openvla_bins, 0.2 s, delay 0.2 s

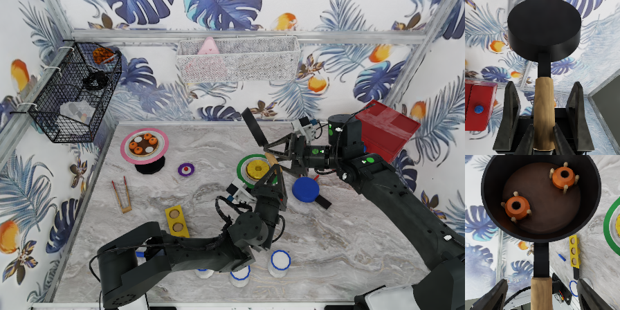R 104 2 720, -91 -3 42, 36 47 81, 73. L 112 38 695, 29 -88 38, -36 -47 -81, 20. Camera 874, 1 -62 -78

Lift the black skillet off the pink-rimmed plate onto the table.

128 129 129 127 128 127 202 128 128 128 128 128 128 0
